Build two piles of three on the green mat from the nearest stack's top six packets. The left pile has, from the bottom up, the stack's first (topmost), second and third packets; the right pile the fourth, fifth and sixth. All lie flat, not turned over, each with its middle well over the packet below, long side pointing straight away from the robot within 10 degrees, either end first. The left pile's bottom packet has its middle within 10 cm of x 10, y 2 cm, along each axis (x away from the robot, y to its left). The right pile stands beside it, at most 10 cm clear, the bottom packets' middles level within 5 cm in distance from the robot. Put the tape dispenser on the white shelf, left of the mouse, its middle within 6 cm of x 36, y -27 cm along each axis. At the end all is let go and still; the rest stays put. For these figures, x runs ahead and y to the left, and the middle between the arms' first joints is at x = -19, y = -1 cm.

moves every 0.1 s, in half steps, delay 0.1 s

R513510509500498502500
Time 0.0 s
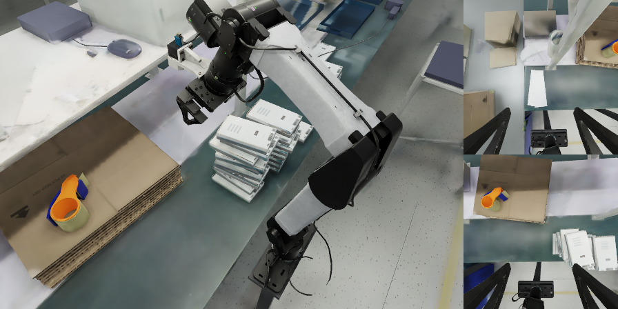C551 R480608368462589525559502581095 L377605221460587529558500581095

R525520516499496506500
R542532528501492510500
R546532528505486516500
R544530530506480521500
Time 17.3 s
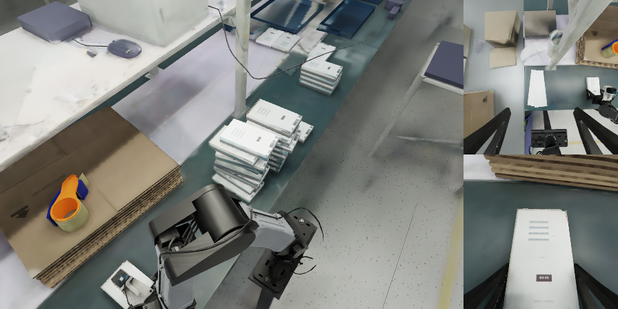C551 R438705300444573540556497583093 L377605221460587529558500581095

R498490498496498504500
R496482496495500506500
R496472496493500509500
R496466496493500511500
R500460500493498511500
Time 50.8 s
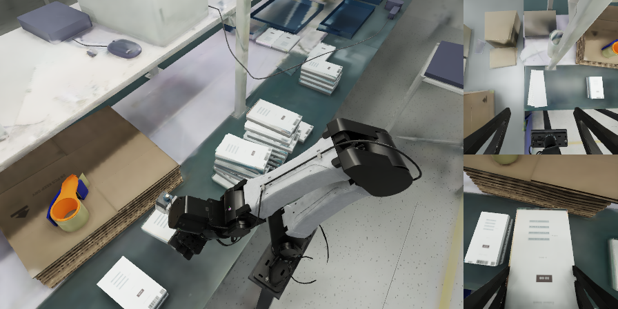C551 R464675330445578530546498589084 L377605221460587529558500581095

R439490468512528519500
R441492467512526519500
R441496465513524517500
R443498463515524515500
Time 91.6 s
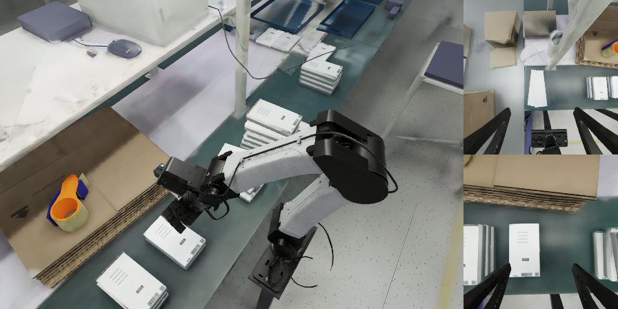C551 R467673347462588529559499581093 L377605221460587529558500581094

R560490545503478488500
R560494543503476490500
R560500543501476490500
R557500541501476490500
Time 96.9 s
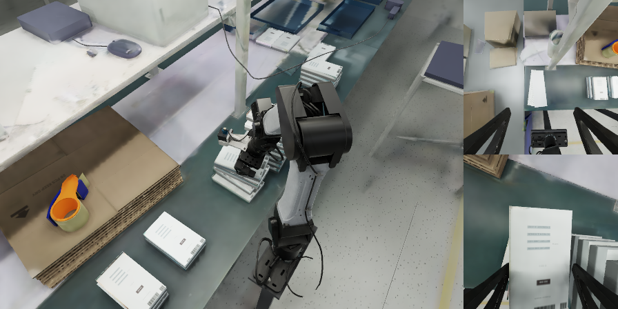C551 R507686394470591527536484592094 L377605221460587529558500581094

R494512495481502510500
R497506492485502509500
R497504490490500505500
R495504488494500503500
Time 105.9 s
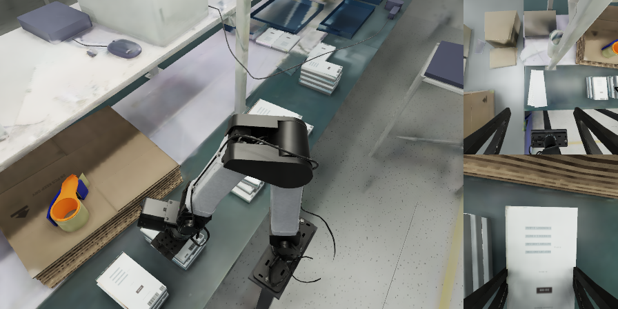C551 R458694336470592525556496582085 L377605221460587529558500581094

hold
hold
R500500500498498500514
R500500500498498500510
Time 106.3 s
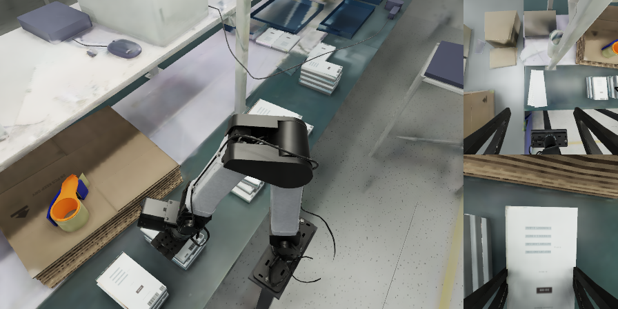C551 R458693336470592525557496582086 L377605221460587529558500581094

R502500500498498500508
hold
R504502498
R504502496
R502500496
R502498496
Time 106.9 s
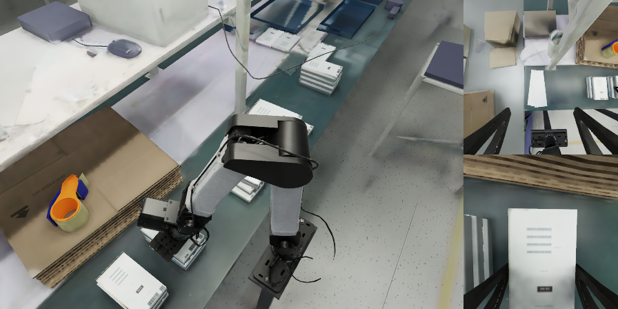C551 R457693336469592525556496583093 L377605221460587529558500581094

R498490498500500502500
R496480500500500504500
R496470500501500508500
R496462500501500510500
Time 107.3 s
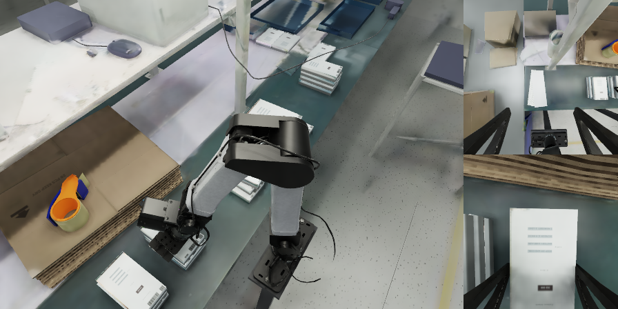C551 R457692335468592525556497583093 L377605221460587529558500581094

R498458500501500512500
R502456500501500512500
R502444498501500508500
R500432498
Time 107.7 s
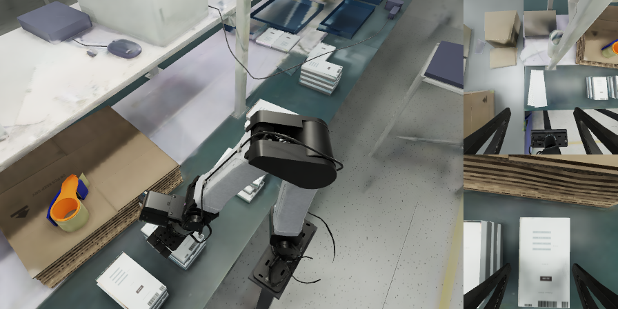C551 R456686335462589525556501583093 L377605221460587529558500581094

R476432496502506500500
R450434494506510503500
R430448492512520505500
R430468492516528505500
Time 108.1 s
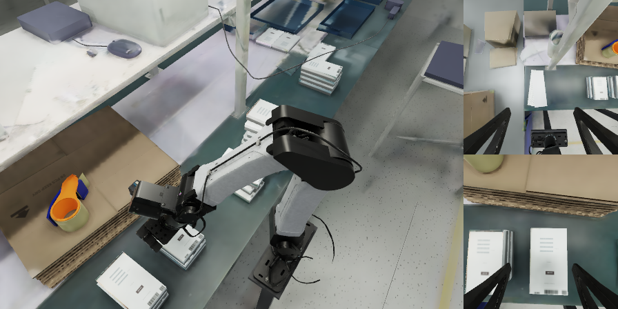C551 R450675335458587527557502582093 L377605221460587529558500581094

R430478498518536506500
R426474501521540510500
R421466505523544514500
R419464505525544516500
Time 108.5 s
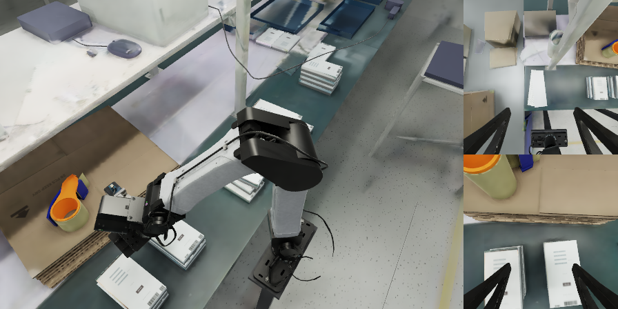C551 R437672332460584538567498575093 L377605221460587529558500581094

R423466505525544516500
R425468507525544516500
R429468506527544514500
R431468506527542514500
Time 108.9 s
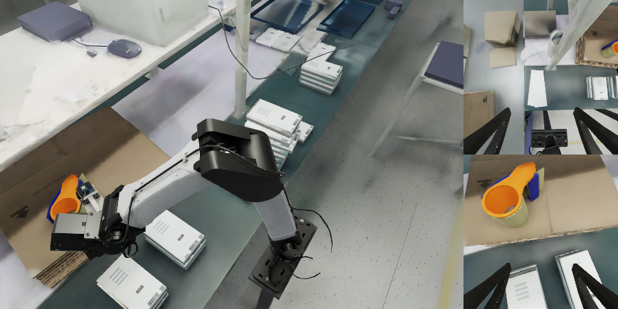C551 R422667331461576552579498561093 L377605221460587529558500581094

R433468504527542512500
R439468505527540512500
R465476507524532506500
R479482508522528504500
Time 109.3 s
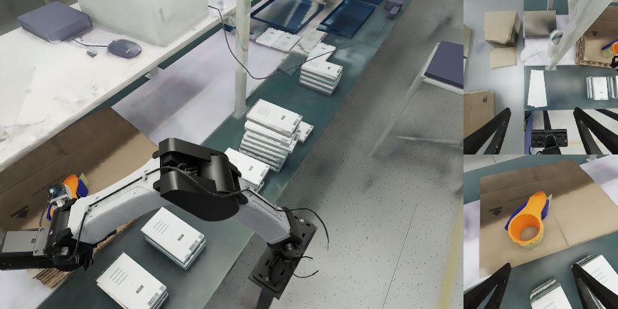C551 R408663330465568565589501546093 L377605221460587529558500581094

R483484507522526502500
R474482504522524504500
R482488502520520502500
R492490501518518500500
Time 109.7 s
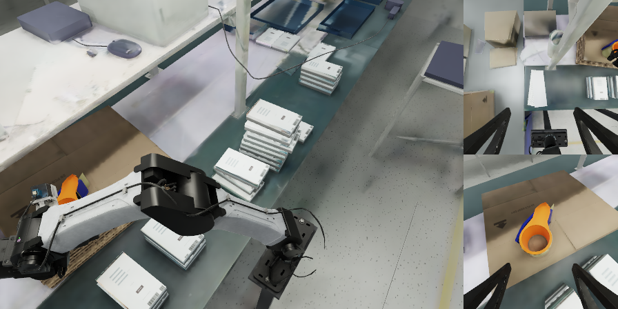C551 R401660330470563572593503536093 L377605221460587529558500581094

R498490504516514497500
R496490502516512497500
R500492502516510495500
R498494500514510497500
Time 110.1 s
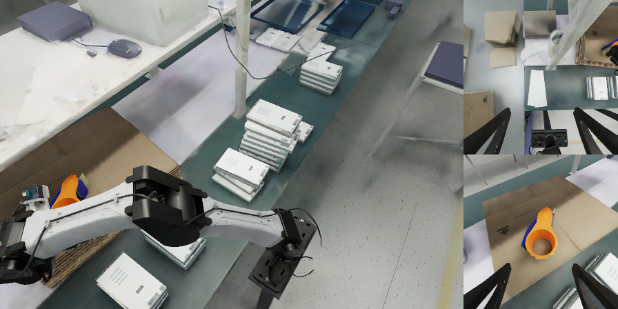C551 R397659330474560576595504530093 L377605221460587529558500581094

R500496500514510495500
R500496500514510495500
R506498501514508495500
R514502501515504491500
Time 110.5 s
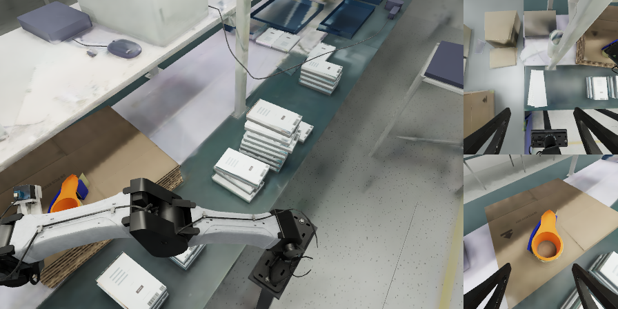C551 R394658329475558578596506526093 L377605221460587529558500581094

R520502502513502491500
R514500499510502495500
R510500499510502495500
R508498499510502497500
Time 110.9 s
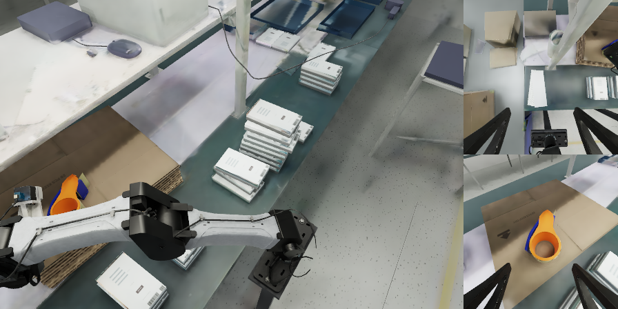C551 R395658330478557579597504525093 L377605221460587529558500581094

R506500499508500497500
R506504501506500497500
R504504502
hold
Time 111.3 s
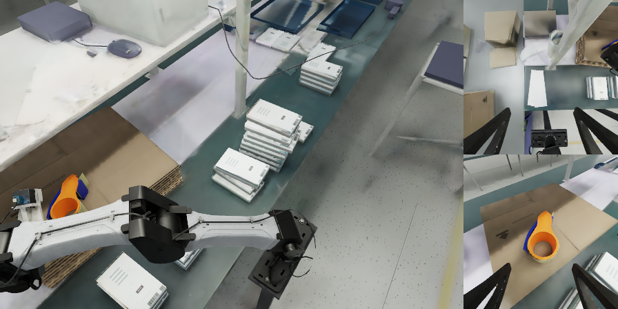C551 R396658329479555581597501525093 L377605221460587529558500581094

hold
hold
hold
R495508514
R490516527
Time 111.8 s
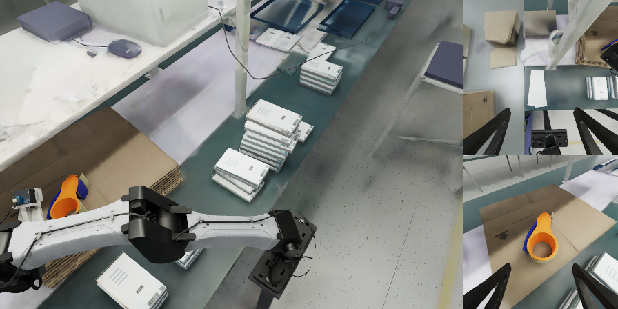C551 R396658330479554581597501524093 L377605221460587529558500581094

R484530545
R477526556
R478506550497500508500
R474496540497498512500
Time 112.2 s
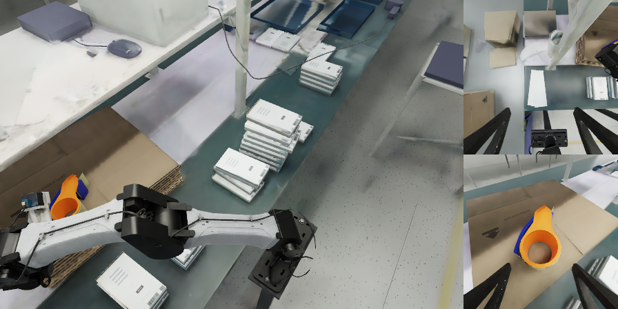C551 R396667335482554582597496524093 L377605221460587529558500581094

R475492528497496514500
R478492524497496514500
R478484520497498514500
R478476522495500516500
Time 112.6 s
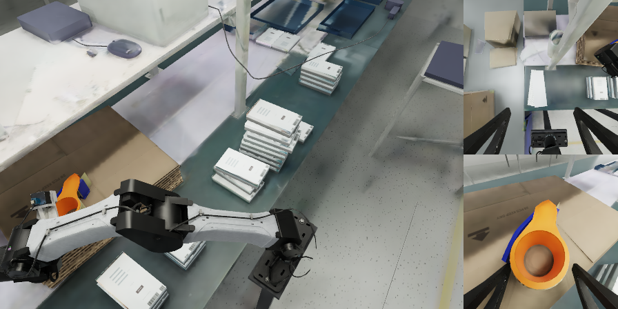C551 R395673338482554582597495525094 L377605221460587529558500581094

R480474522495500514500
R484480521497500512500
R488482521495500510500
R488484521495500508500
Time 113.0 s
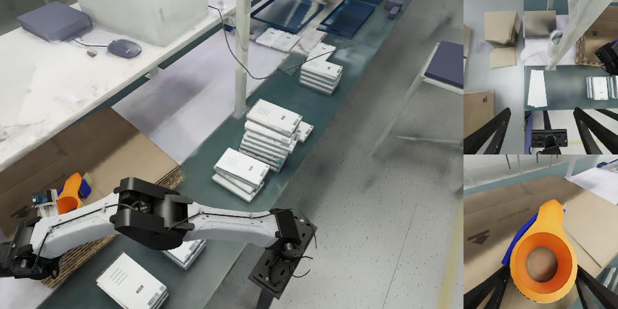C551 R393675341480553582597498525094 L377605221460587529558500581094

R488484519495500508500
R490482517495500508500
R491482513495498506500
R493480509495498506500
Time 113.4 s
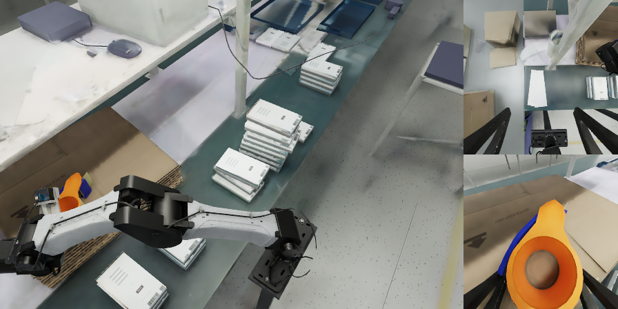C551 R393676342480553582597498524094 L377605221460587529558500581094

R491476507495498506500
R491474507495500508500
R491472507495500508500
R493472505495500508500
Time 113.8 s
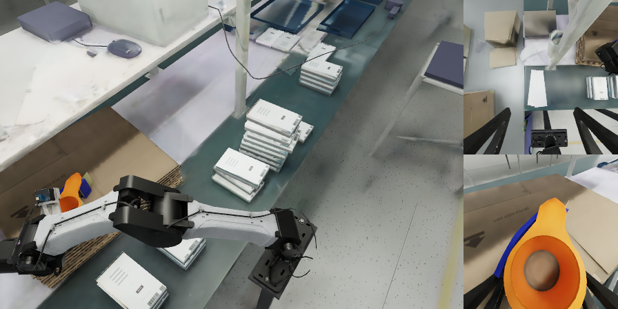C551 R393677343480553582597498525094 L377605221460587529558500581094

R494476501495500506500
R494482499
R496496498
R498502498
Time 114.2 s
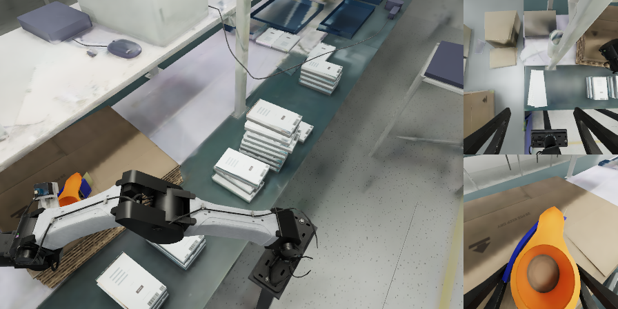C551 R392673344479554581597501525094 L377605221460587529558500581094

hold
hold
hold
R500504498
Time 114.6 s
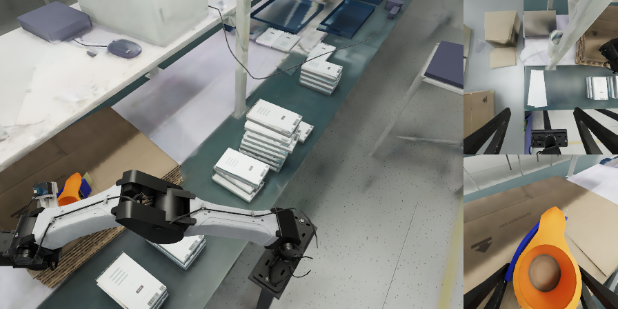C551 R392673343478554581597502525094 L377605221460587529558500581094

R502506500
R502508500
R504510500
R504510500
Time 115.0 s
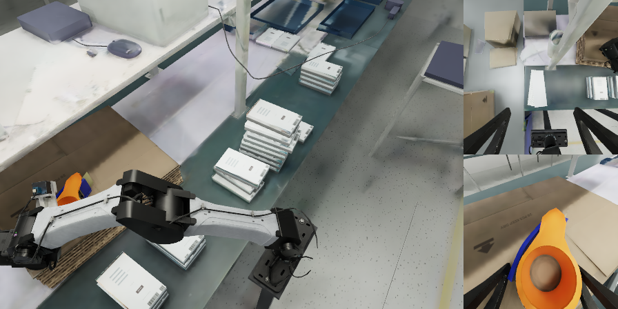C551 R391672343478554581597502525094 L377605221460587529558500581094

R504510500500500498493
R504510500500500498493
R504510500500500498486
R504508500500500498486
R502506500500500498486
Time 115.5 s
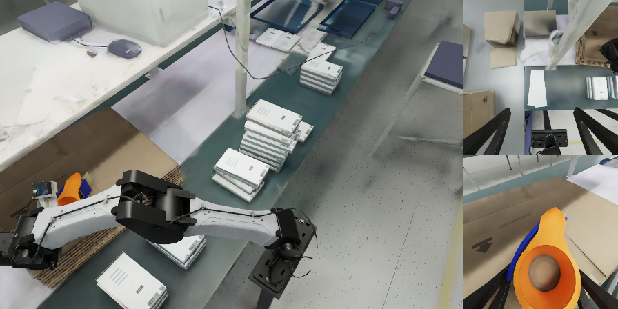C551 R392673343478554581597502525084 L377605221460587529558500581094

R502506500500500498493
R502506500500500500493
R508492495500500500493
R515480491
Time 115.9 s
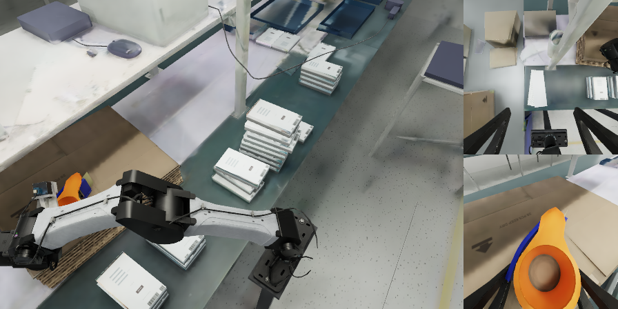C551 R392673343478554581597502525084 L377605221460587529558500581094

R521462486
R527446484
R522446484
R509448485
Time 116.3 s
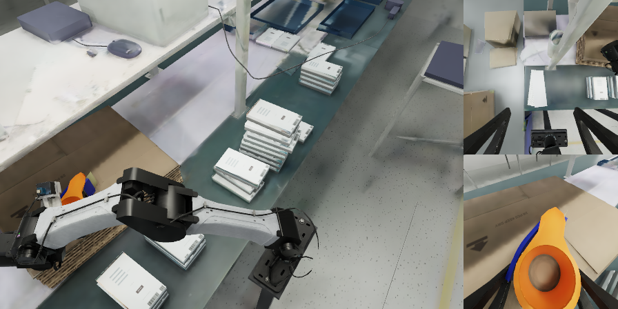C551 R395672343480555581597499524084 L377605221460587529558500581094

R499452488501498508490
R495454490501498510490
R493454489501500510490
R489448489501500512490
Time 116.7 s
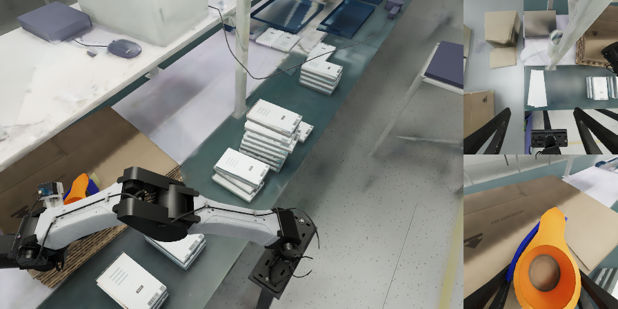C551 R397672343482556581597496524084 L377605221460587529558500581094

R489452491501500512490
R490462495501500510490
R494476499501500506490
R496492504
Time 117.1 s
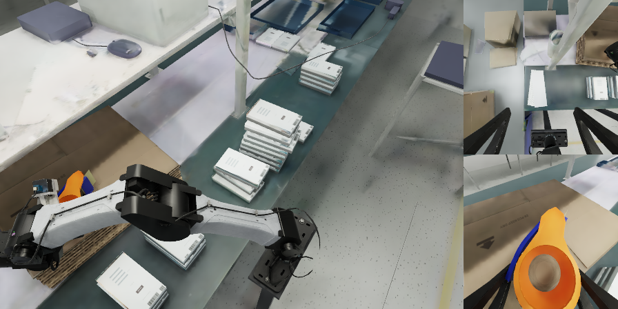C551 R396666341478555581597501525084 L377605221460587529558500581094

R500504504
R502506504
R502506504
R502506504
R502506504
R502506504
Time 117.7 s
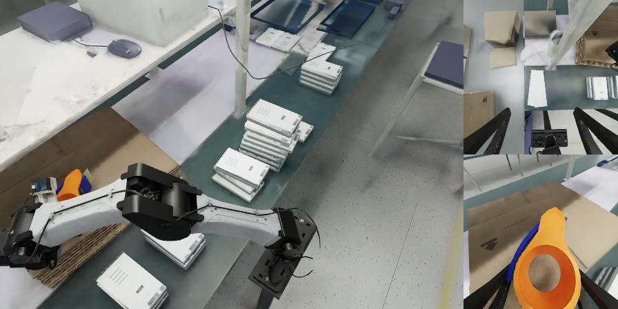C551 R395665341478555581597502525084 L377605221460587529558500581094

R502506502
R502508502
R502508502
R502508502
R518498502
R534490503
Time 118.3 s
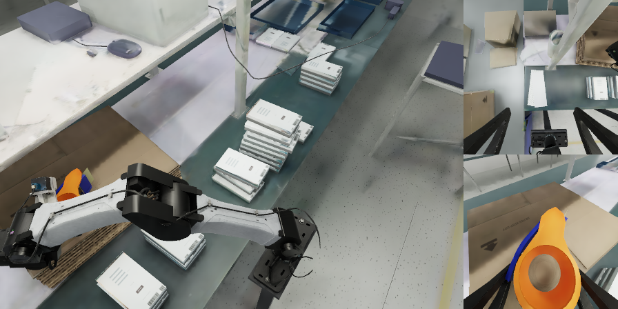C551 R395665341478554581597502525084 L377605221460587529558500581094

R554474503500496498490
R558444501499490506490
R556424499497484514490
R551420496497480516490
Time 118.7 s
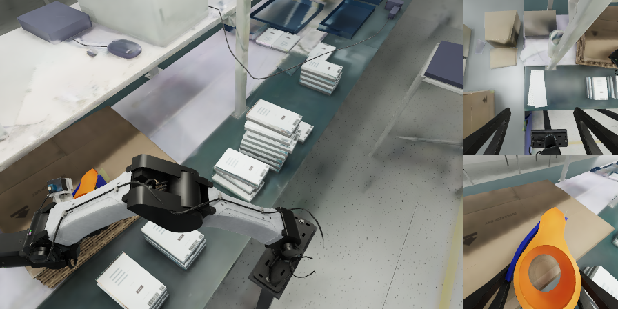C551 R407665343481555582596494527084 L377605221460587529558500581094

R547430494497478514490
R545444492495478512490
R547454490495476508490
R549456488493474507490
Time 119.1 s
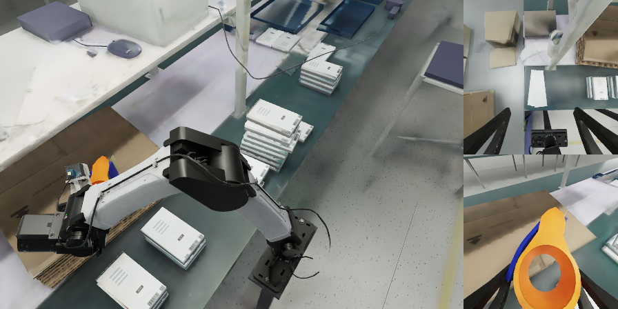C551 R419655344473553580594497534084 L377605221460587529558500581094

R547454486491474507490
R547452486491474507490
R545446488492472505490
R547446488494472503490
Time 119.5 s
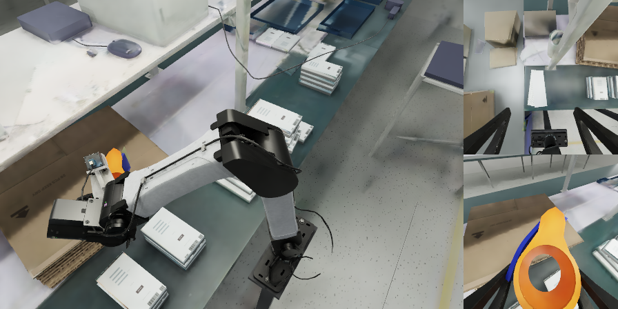C551 R430647345465553577590497543084 L377605221460587529558500581094

R551428494494468503490
R556414499494464503490
R550394504492462501490
R541384512494460497490
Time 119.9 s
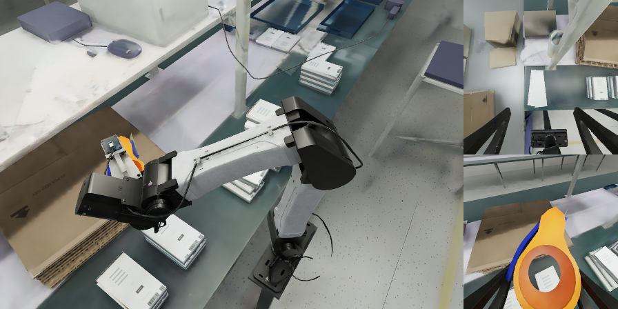C551 R440634345454552572584500554084 L377605221460587529558500581094

R525384512495458493490
R513382509495454492490
R508376505495452493490
R506374503497450494490
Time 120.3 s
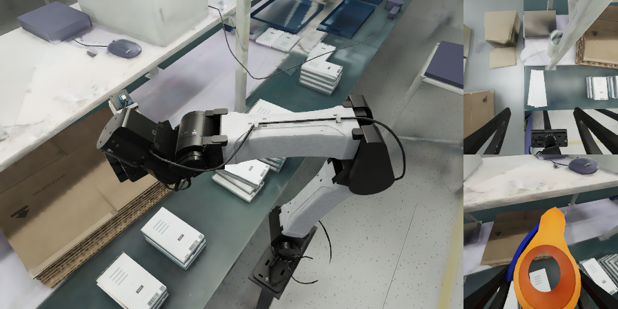C551 R447613351445552565576500565084 L377605221460587529558500581094

R500384500496450496490
R494394501496452496490
R476428502494460495490
R458460500494466495490
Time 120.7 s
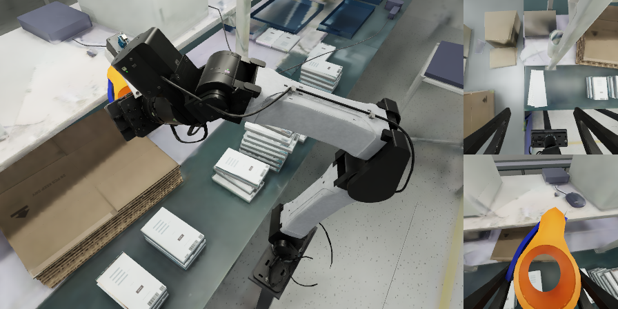C551 R450592356437552557567499575084 L377605221460587529558500581094

R448488497492472495490
R454496494494478499490
R458488494495482506490
R460480495495484510490
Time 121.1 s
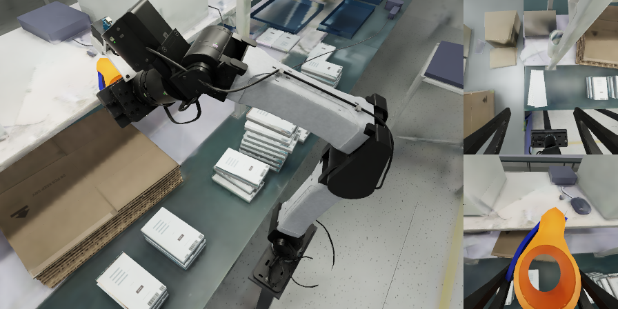C551 R447590359437557552562496579084 L377605221460587529558500581094

R460476498497486512490
R458478498497488512490
R458482498497488512490
R458480500497488514490
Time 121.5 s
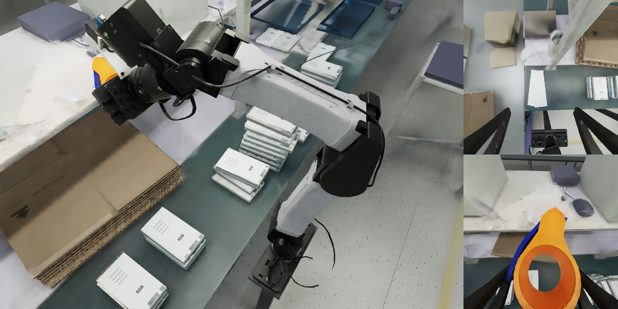C551 R444590360437558551560495580084 L377605221460587529558500581094

R460478500497488514490
R464476497497488516490
R466474493499488516490
R469474491499488516490
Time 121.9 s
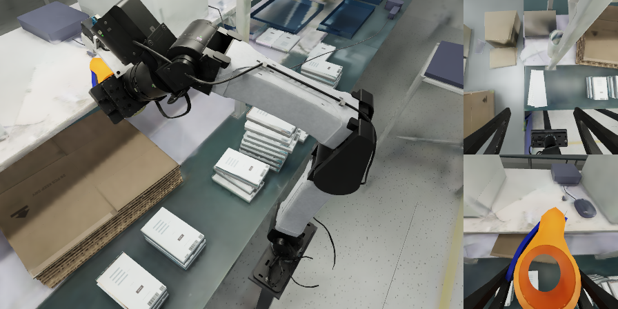C551 R443591361437559551560495580084 L377605221460587529558500581094

R469474491499488516490
R469474491499490516490
R469474491497490516490
R473474492499490516490
R478480494499492514490
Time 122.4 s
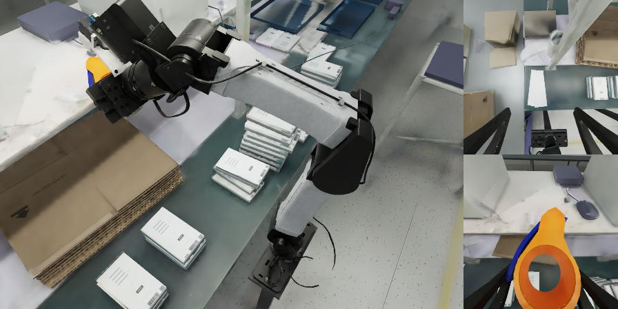C551 R441590361435558549558497581084 L377605221460587529558500581094

R488486497499496508490
R496494500
hold
hold
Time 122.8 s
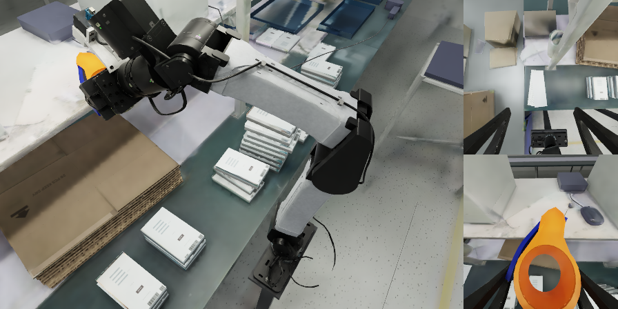C551 R439588360431555546556500583084 L377605221460587529558500581094

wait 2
R487500511
R474502520
R453504534
R438508539
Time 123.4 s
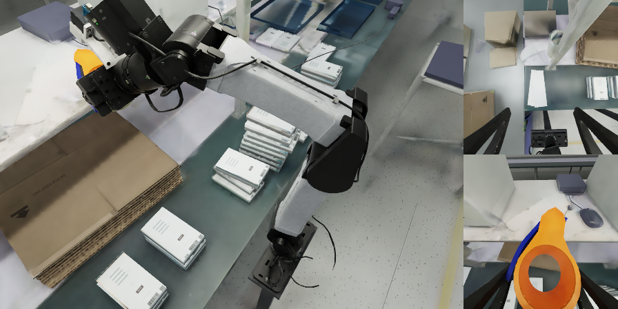C551 R437587362431555547557500582084 L377605221460587529558500581094

R430506542
R430504542
R432502542
R436502539
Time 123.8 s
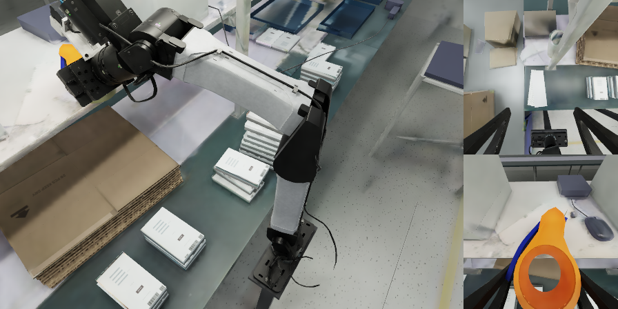C551 R427589369432556547557500582084 L377605221460587529558500581094

R456504524
R464512519
R468516517
R466516521
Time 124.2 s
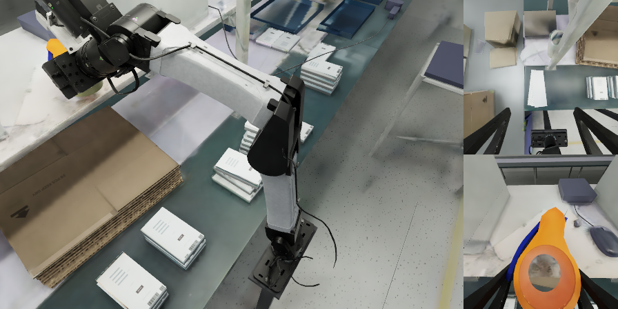C551 R418589375431555547557500582084 L377605221460587529558500581094

R470518517
R477522512
R485520507
R488518505
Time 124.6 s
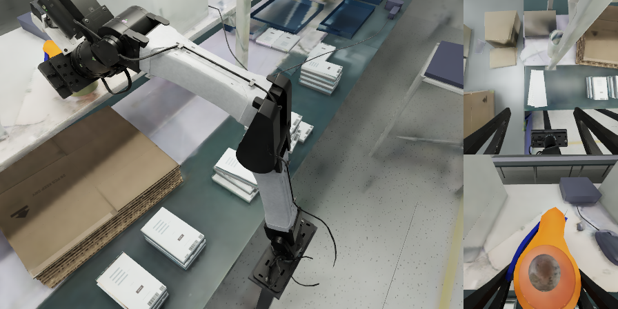C551 R414592377431556547557500582084 L377605221460587529558500581094

R490526505
R490532503
R492530503
R494524503
